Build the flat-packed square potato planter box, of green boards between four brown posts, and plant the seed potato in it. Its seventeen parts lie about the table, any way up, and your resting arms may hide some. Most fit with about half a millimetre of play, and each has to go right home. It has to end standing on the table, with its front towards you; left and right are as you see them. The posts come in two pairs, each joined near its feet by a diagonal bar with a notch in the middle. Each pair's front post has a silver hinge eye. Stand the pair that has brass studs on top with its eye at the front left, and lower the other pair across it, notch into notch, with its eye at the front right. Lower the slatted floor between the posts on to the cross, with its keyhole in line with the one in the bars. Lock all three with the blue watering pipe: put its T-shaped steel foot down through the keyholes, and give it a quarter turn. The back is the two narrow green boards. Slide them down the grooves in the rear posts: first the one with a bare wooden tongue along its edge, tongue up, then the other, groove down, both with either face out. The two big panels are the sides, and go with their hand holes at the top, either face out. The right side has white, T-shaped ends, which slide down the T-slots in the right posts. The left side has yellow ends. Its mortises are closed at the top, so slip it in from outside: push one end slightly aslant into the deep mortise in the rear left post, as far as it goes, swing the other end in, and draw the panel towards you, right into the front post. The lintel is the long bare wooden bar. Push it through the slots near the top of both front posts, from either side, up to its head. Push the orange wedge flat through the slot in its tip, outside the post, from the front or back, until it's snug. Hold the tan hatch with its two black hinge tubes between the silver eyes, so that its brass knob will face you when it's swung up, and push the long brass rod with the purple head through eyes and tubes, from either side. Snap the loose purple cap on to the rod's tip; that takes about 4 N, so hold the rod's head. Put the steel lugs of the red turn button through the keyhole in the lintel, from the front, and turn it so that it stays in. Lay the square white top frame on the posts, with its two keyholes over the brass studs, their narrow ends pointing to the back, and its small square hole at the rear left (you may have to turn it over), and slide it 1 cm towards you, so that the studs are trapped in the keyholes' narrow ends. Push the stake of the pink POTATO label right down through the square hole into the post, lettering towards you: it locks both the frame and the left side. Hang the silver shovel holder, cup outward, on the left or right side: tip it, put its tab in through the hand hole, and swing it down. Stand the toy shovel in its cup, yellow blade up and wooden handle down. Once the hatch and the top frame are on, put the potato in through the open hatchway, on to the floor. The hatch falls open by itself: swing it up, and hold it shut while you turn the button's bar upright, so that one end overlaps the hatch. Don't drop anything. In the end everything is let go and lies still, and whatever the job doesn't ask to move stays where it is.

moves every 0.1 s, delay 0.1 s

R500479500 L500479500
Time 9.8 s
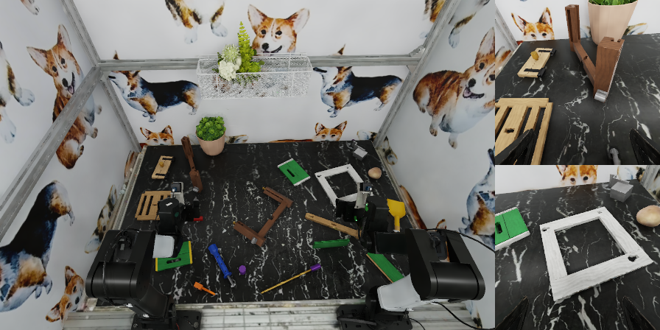C549 R595705378498549587600508498095 L439700379493541591600506505094

R501458500 L500458500
R498437500499500500500 L502439499499500500500
R494427501498499499500 L504432499497500499500
R488438492488498499500 L507447490486500499500
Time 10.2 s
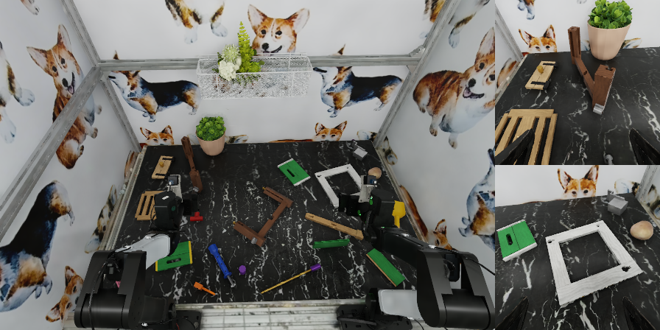C549 R594691379498546589600508498095 L439685380493537593600505505094

R483452484478497498500 L509464481476500498500
R481458478472497497500 L510469474469499498500
R482458474470498496500 L510468469466499497500
R483459470469499496500 L510466465464498497500
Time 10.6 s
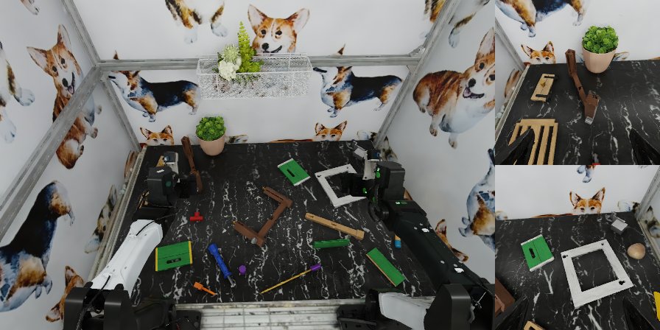C549 R589666380495554584600506502095 L443663380496546588600504503094

R484463469467499496500 L509468462463498498500
R485466468466499496500 L510474460461498498500
R486465466467500495500 L509477457461498498500
R488469466470500495500 L507479457463498499500
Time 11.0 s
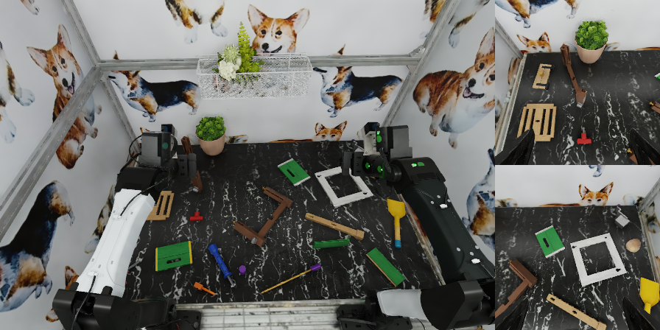C549 R582646378494571570600504504095 L447643376498566575600501502094

R490474465472500495500 L506480457466498499500
R497491468477501496500 L503496462473499499500
R502505472482502497500 L500510466479499500500
R505514476486502497500 L498519471483499500500
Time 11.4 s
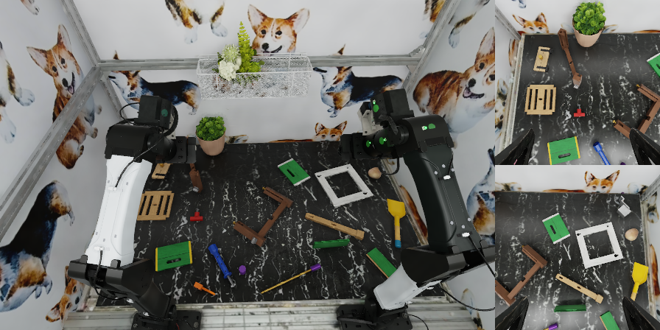C549 R578633374495583556600502506095 L450632371499580560600500503094

R503510485492501498500 L499513481489499500500
R502505493496501499500 L500507489493499500500
R501503496 L501505494496500500500
R500502497 L501503496
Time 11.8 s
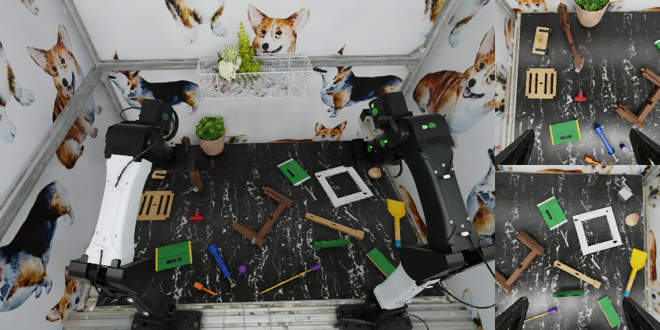C549 R579636369497587549600500505095 L449635366498586551600500503094

L501501498
hold
hold
hold
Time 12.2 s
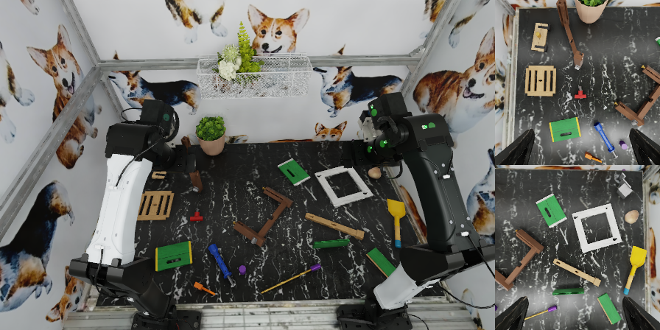C549 R579636368498588548600500504095 L449636365498587549600500503094

hold
R490511500498503501483
R479522498496506502483
R471530497495508503490
R481518500499508503500
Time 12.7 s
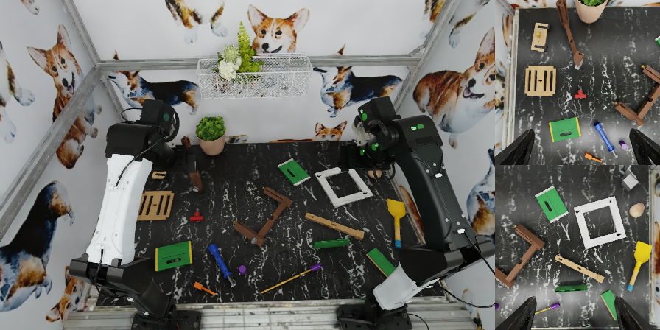C549 R574642367499591542600500503079 L449636365498587549600500503094

R484513502501510503489
R482515503501512504489
R476523501498513503493
R480518501499510503500 L500498501
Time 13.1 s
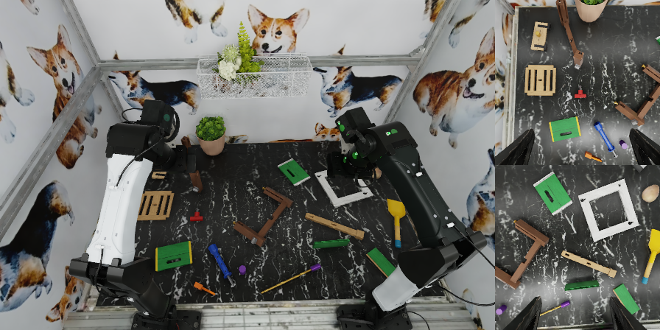C549 R567650366501593537600501496068 L449636365498587549600500503094

R481520503499511503489
R480525503497512503489
R474532502495512503494
R480525503497510503500
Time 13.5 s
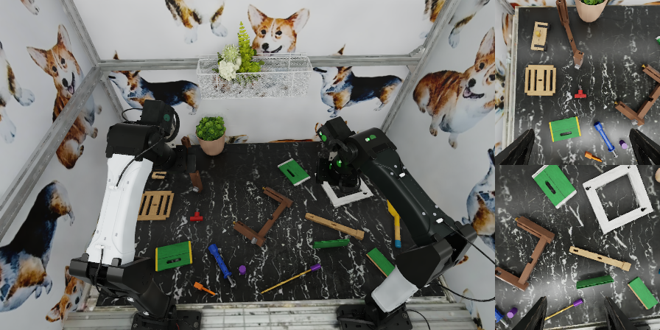C549 R560657364502594533599503487057 L449636365498587549600500503094

R480526503497511503489
R479526502497511503489
R473531501495512503494
R479526502496509502500
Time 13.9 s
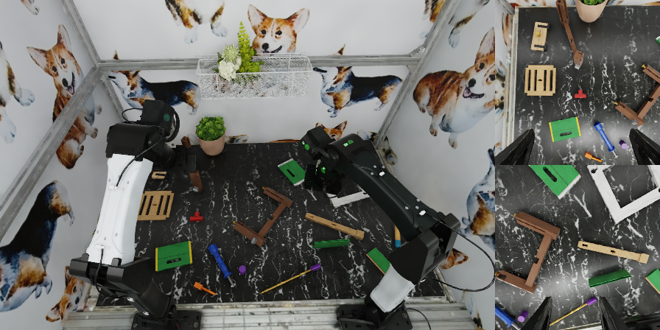C549 R553665363503596528598504478047 L449636365498587549600500503094

R479527502496510502494
R477528500495511503494
R472533498494511504500
R478528498494509503500
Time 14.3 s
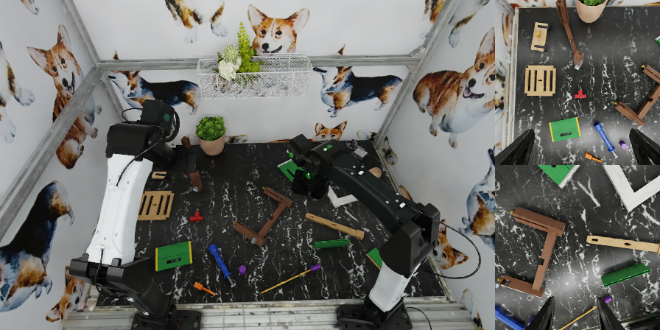C549 R545673363504597523595503470042 L449636365498587549600500503094

R478528498494509503500
R476528498494510504500
R471533497493511504500
R477527497494509503500
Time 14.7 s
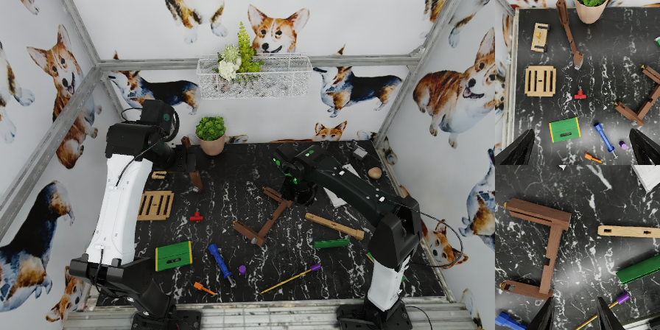C549 R538682362504598517592503462042 L449635365498587550600500503094

R477527497494509503500
R475527497494510504500
R472530497493510504500
R476525497494509504500
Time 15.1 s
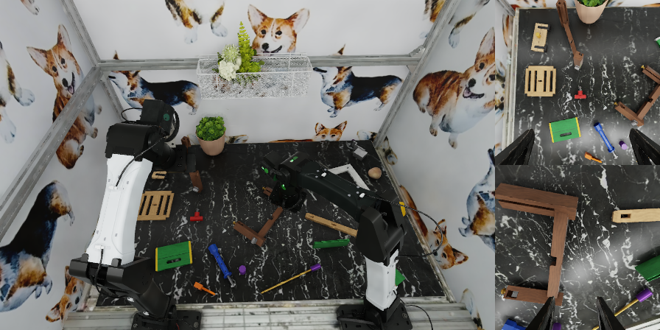C549 R531692361504599510589501454042 L449635365498587550600500503094

R478519499495508504500
R481513500497507504500
R482512500497507503500
R484513499497505503500
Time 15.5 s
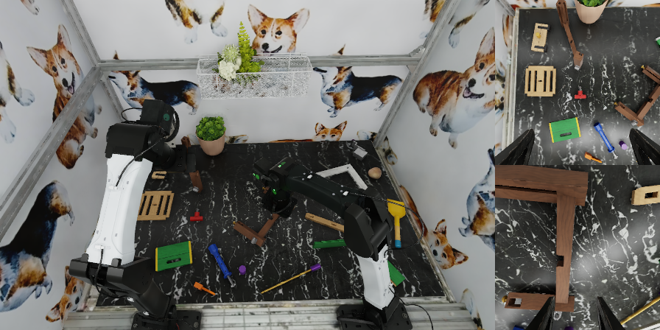C549 R525699360502600505585501448042 L449635365498587550600500503094

R487511499496505502500
R489508500497504502500
R490507500497503502500
R491507498497503501500
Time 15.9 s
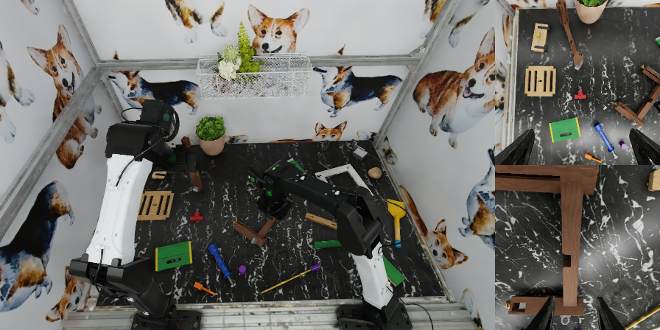C549 R521702360501600503583501444042 L449635365498587550600500503094

R492507498497502501500
R492507499497502501500
R494505499498502501500
R496503500
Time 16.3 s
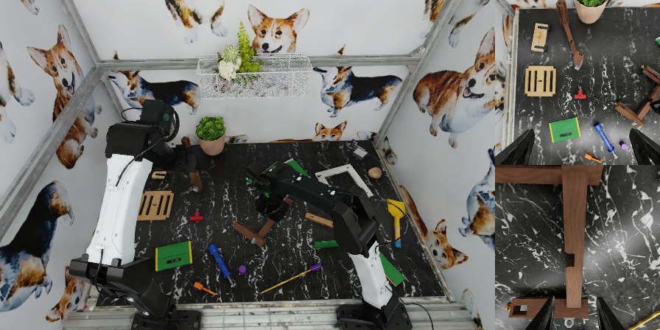C549 R519705360501600501582500442042 L449635365498587550600500503094

R497501499
R498501499
R498501499
R498501499
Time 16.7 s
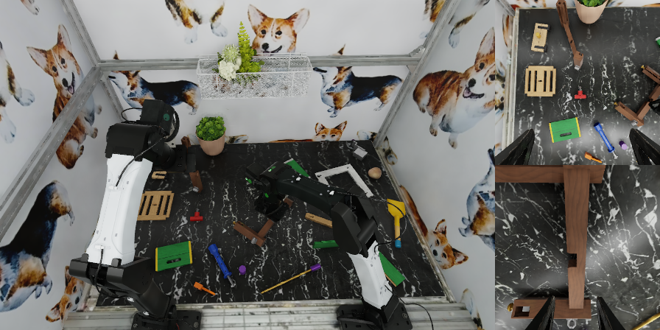C549 R519705360500600501581501441042 L449635365498587550600500503094

hold
hold
hold
hold
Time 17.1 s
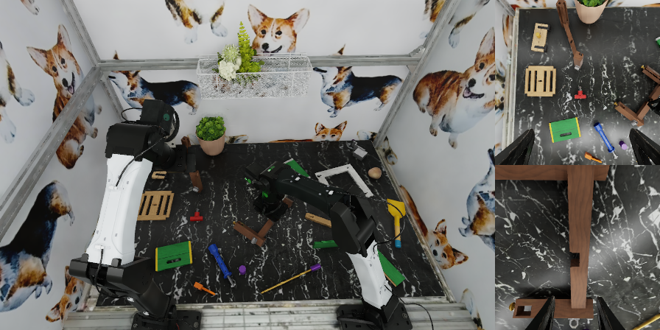C549 R518705360500600501581501441042 L449635365498587550600500503094

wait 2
R502510498
R502519497
R503523497
R502524497
R500521500
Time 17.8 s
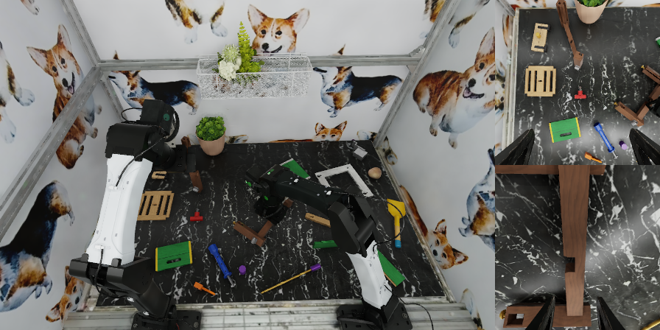C549 R519709359501600500581499441042 L449635365498587550600500503094

R500519500
R500517500
R501516500
R501515500
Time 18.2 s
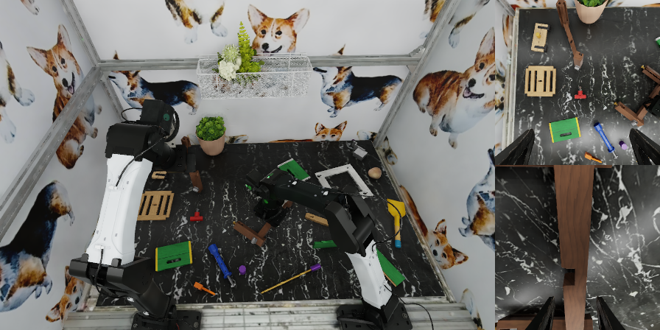C549 R518713359500600500581500441042 L449635365498587550600500503094

R501515499
R502515499
R502513498
R502510498
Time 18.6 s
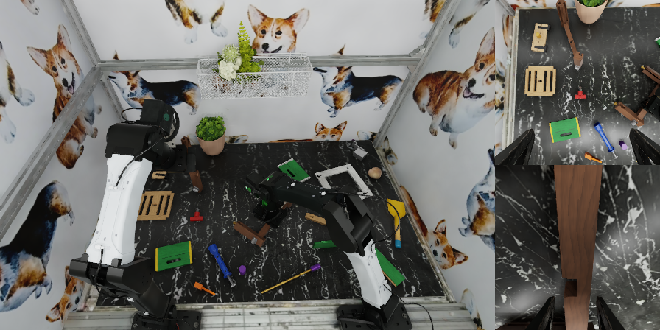C549 R518716359500600500581500441042 L449635365498587550600500503094

R502507498
R502506498
R503506498
R503505498
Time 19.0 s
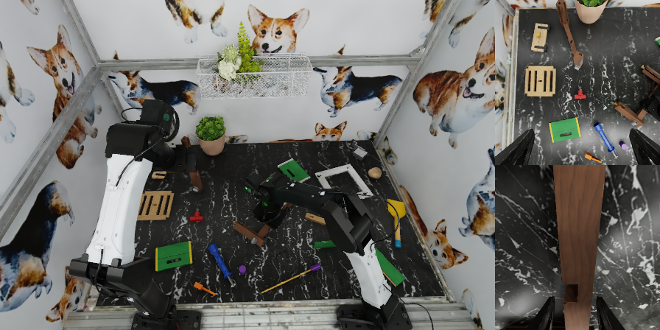C549 R518717359500600501581501441042 L449635365498587550600500503094

R502503499
hold
hold
hold
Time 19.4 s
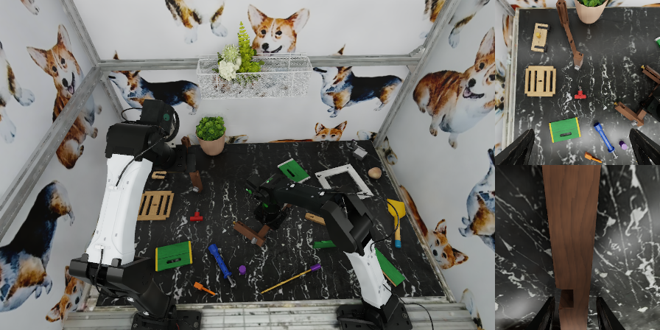C549 R519718359500600500581500441042 L449635365498587550600500503094

R500500500500499500460
R500499500500499500460
R501494500500499499480
R501487500500499499480
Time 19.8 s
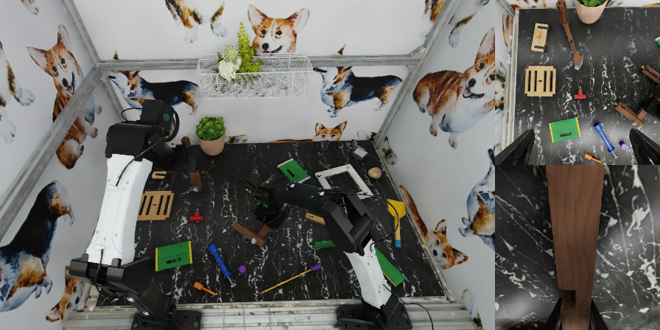C549 R518718359500600500581500441022 L449635365498587550600500503094

R500476500500500500480
R500464501
R498467502
R498472503
R499480502
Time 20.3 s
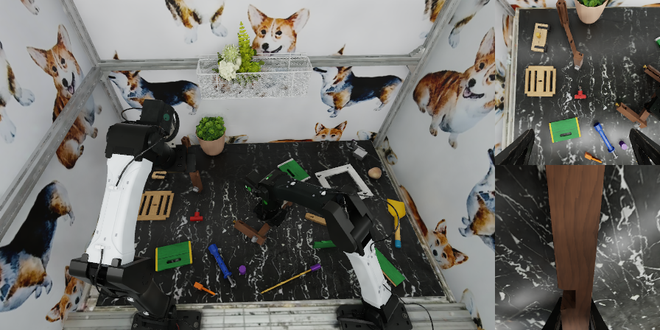C549 R519715359501600499581498441022 L449635365498587550600500503094

R499481502
R497481504503499503490
R496481505503499503490
R496482505503499503490
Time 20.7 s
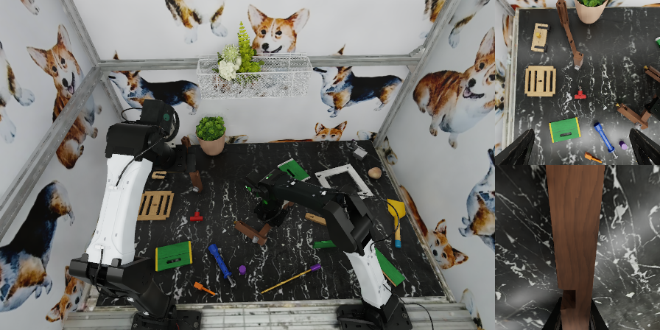C549 R519714358503600498581496441022 L449635365498587550600500503094

R496484504503500503490
R499488502502500502490
R500493501
R500497501
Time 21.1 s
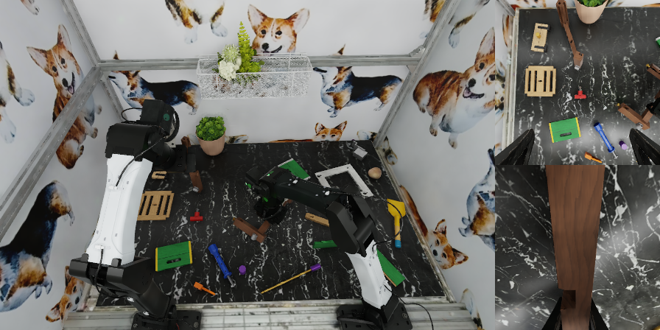C549 R518710359500600500581500441022 L449635365498587550600500503094

hold
hold
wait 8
R498489505504498504490 L514498494502498495476
R497477509507497509490 L528496489505497490476
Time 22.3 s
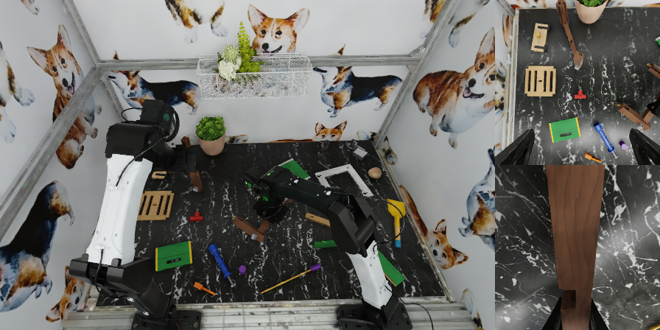C549 R518709359500600500581500442022 L450635365498587550600500503089

R496469511509496512490 L536495485506496487487
R497462512511495514490 L539495483508494485490
R498463512512494514490 L539497486510491483490
R498471510511494512490 L535501490509490484494
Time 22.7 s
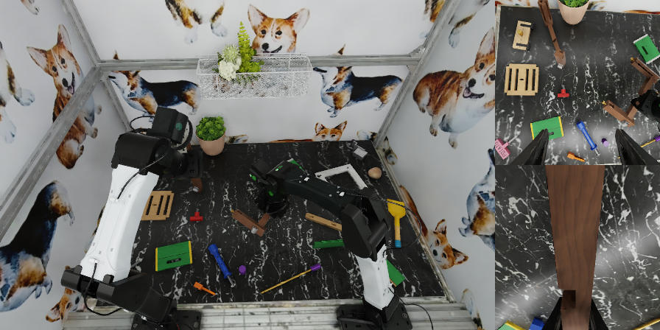C549 R518699362489599508583514445022 L462635360508584554599489503064

R498474509511494512490 L534504493509489484489
R497474510512494513490 L534504496511488484490
R497474510513494513490 L533506496511488484495
R497472511514494513490 L533506496511488484494
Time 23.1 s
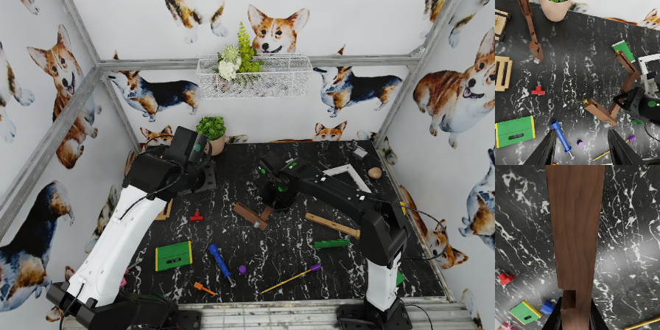C549 R518690363478596516583528452022 L475639354518579559596474506051

R496471512516493514490 L533505498512487483494
R495472512516493513490 L533506498512487483500
R495473512516493513490 L533509498512487483500
R494473513517493513490 L531510499512486482500
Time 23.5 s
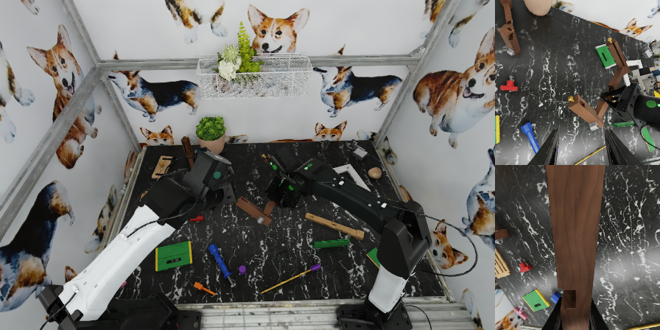C549 R520682364467591526582542460022 L487644350525572565592461508046

R495474513517493513490 L531511499512486482500
R495474513518493513490 L530513499512486482500
R494474514519494513490 L528513500512487483500
R493475513518494513490 L523512502511487484500
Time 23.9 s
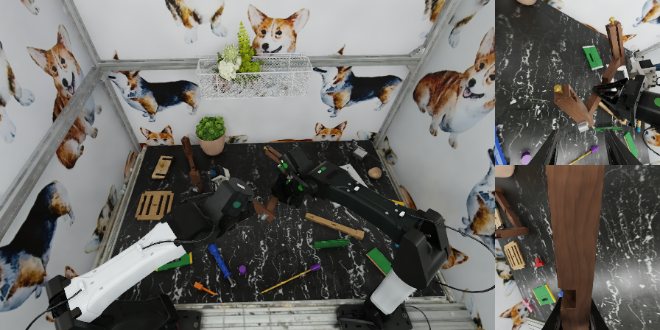C549 R521676365457584534579553470022 L499652346529563572585449510045

R492477513516495511490 L517506503510488486500
R492475515519494512490 L508498506508490489500
R492474515521494513490 L502494507506492493500
R493475513520494512490 L498496507504494496500
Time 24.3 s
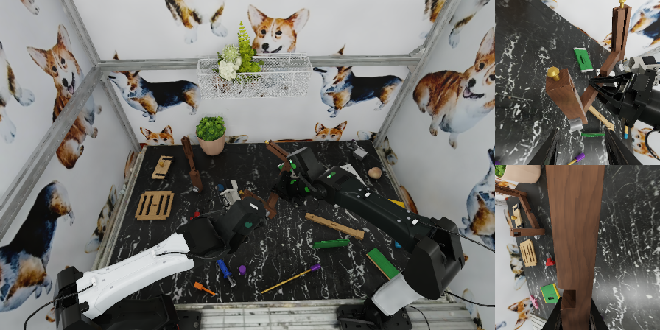C549 R522672366450576541576561480022 L505656344532555577578439512045

R491473514521494513490 L496499505503495498500
R489473516522494513490 L496501504502496500500
R490475515522494512490 L495503503501497501500
R490477514519495511490 L496503502
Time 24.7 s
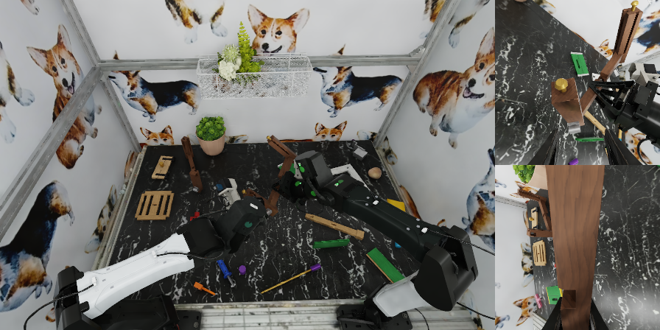C549 R522669368443566548572569491022 L505654346531552579576436513045

R489475514521495511490 L497503501
R488474515523495512490 L499502500
R489474515524495512490
R490475513520496510490
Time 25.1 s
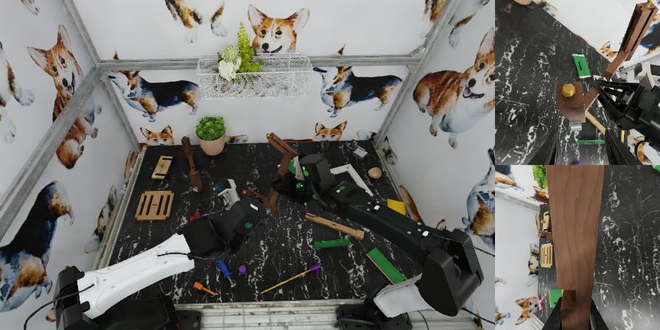C549 R521668369438557553569573502022 L505655346529552580576436513045

R491475512516497509490
R492475509513498508490
R494479507511498507490
R495482506509498506490
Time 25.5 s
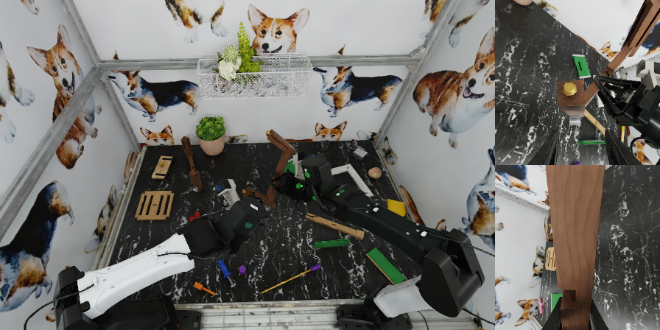C549 R520667371435551556566574509022 L505655346529552580576436513045

R496483505509498506490
R496484505508499506490
R496486505507499505490
R496487505506499504490
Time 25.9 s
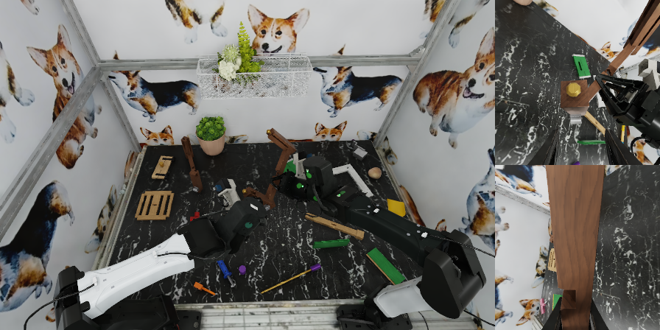C549 R519665372433548557564575513022 L505655346529552580576436513045

R497490504504500503490
R498494502
R499498501
hold
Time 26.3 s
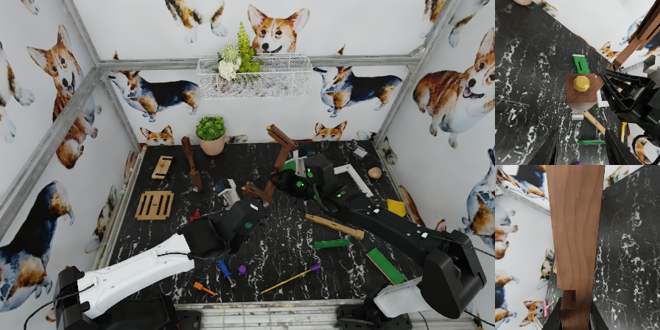C549 R518662373431543559562577517022 L505655346529552580576436513045

hold
hold
L503506511500499500500
L505511520
L506512520
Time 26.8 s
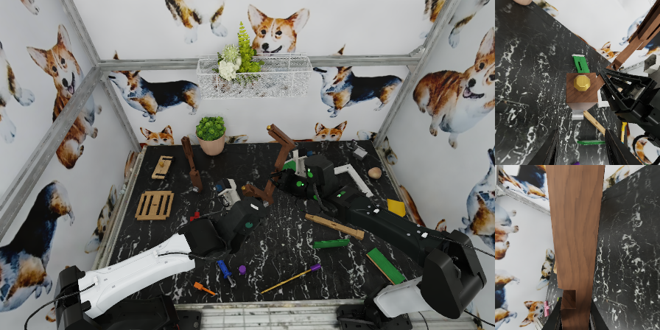C549 R518662373431542559562577517022 L505656347529552580576436514045

L506511519
L508507516
L507504513
L506505512
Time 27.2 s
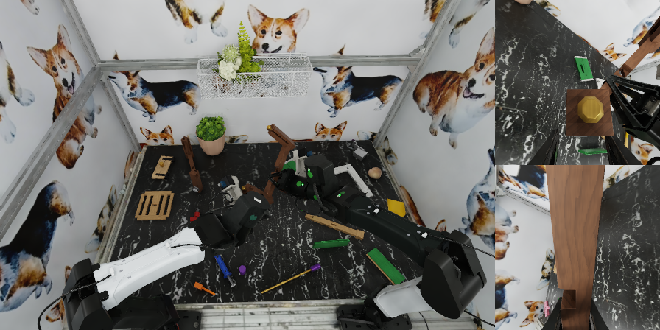C549 R518662373431542559562577517022 L507660352527553580576437515045

L505504511
L504505511
L503504509
L503504508
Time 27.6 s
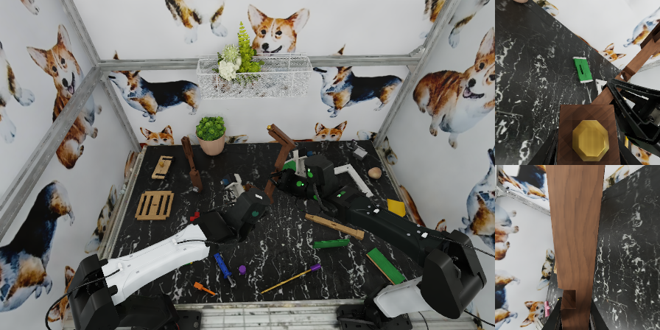C549 R518662373431542559562577516022 L508661355528552580576437515045

L503504508
L503505509
L503506510
L502504508
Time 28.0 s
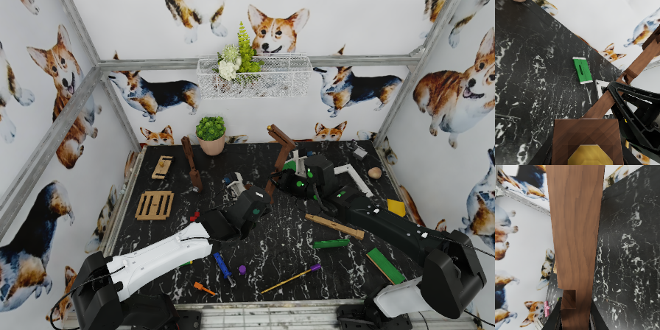C549 R519662373431543559562577516022 L509662357528552580576436515045

L501503505
L501501503
L500501503
L500501503
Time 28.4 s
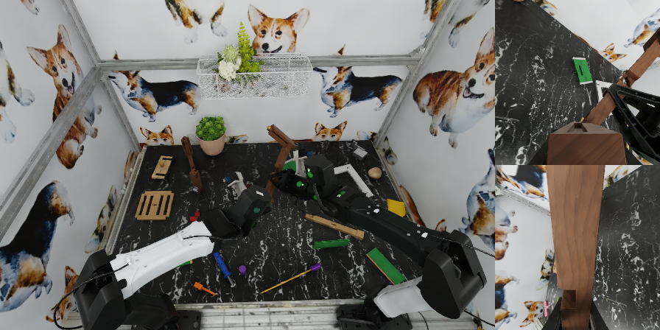C549 R519663373431543559562577516022 L509663358528552580576436515045

L500501502
L500502502
L500502501
hold
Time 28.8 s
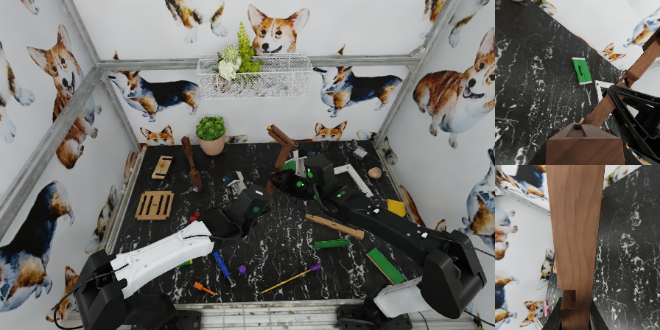C549 R519663373431543559562577516022 L509663359529552580576436514045

hold
hold
hold
L500500500500499500460
L500500500500499501460
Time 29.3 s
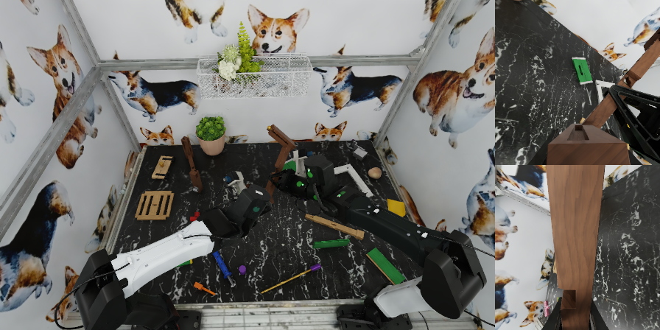C549 R519663373431543559562577516022 L509663359529552580576436514035

L499500500500499501476
L500499500500499500476
L500499500500499500475
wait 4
R499499500500500500514
R499499500500500500514
R504496496500500500512
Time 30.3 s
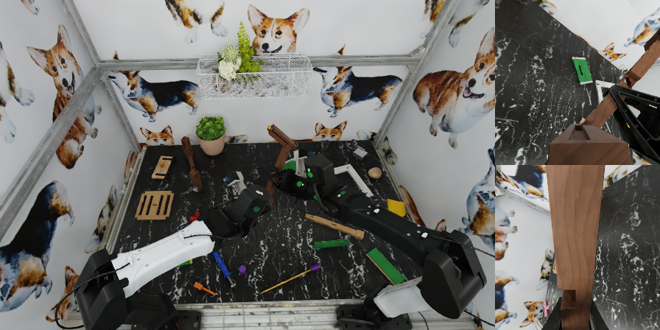C549 R519662373432543559562577516028 L509664359528553580576437515026

R509496491 L500495500
R509496491 L501494500
R511494487 L501494500
R510496486 L500495500
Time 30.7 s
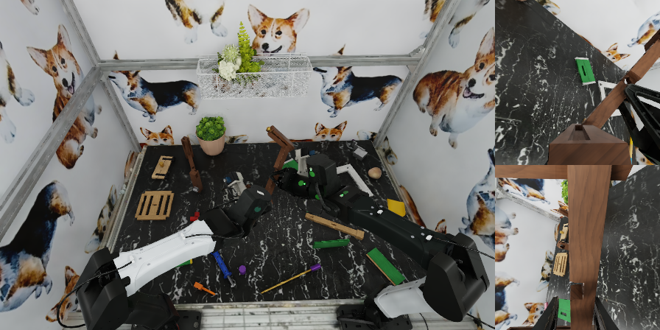C549 R520660372433543560562577515034 L509664359527553580576437516026

R510498485 L500496500
R509501485499497500500 L500497499
R509507486498497499500 L501496499
R509516487495498497500 L502495500
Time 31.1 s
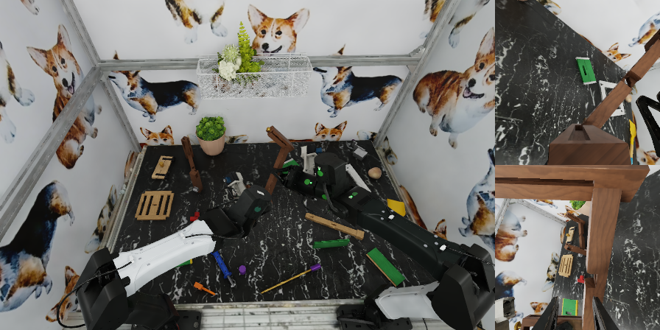C549 R523653370431538562559578519034 L508665359527554580577438516026

R509521488494498496500 L502494501
R509522488494499495500 L501495501
R508523489494499495500 L502495501
R507525491494499495500 L502495500
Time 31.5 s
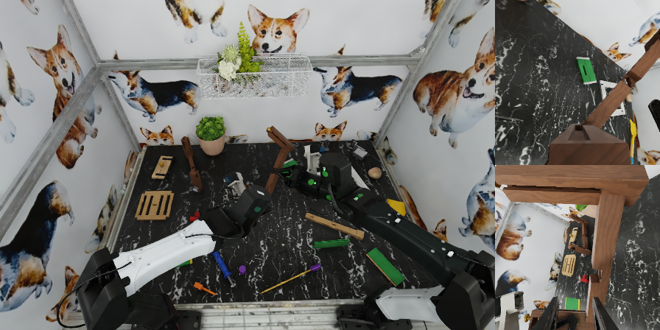C549 R524651369430536562558579520034 L508665359526554580577438516026

R506526492493499495500 L502495500
R505528493493499494500 L501496501
R505527493493499495500 L501498501
R505526493494499495500
